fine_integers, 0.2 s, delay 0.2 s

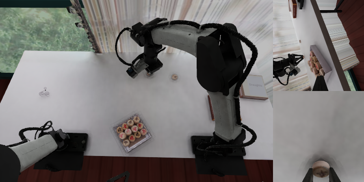R 331 -46 21, -4 -3 -100, 83 55 -5, 23. L -105 42 65, 67 -59 -46, -34 31 -89, 0. Camera -38 2 614, 41 2 -91, 2 -100 -1
33070,-4560,2142,-14777,-27511,695,2335,-10455,4152,6486,-9626,21652,-13061,0

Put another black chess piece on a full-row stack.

21457,1535,8029,-15032,-27560,144,1772,-10434,4134,6487,-9614,21637,-13066,0
